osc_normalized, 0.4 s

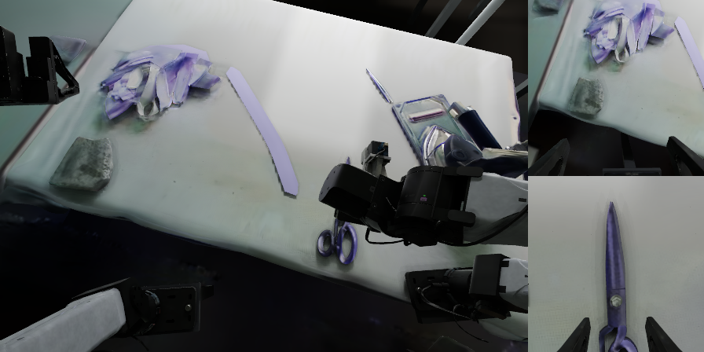R 177 -116 53, 36 -10 -93, -26 -97 0, 53. L 279 361 299, 45 1 -89, 1 -100 0, 95. Camera 46 99 564, 36 -6 -93, -6 -100 4

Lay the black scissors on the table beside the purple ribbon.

[-0.040, 0.012, -0.056, 0.000, -0.004, 0.001, -0.10, 0.000, 0.000, 0.000, 0.000, 0.000, 0.000, -1.00]
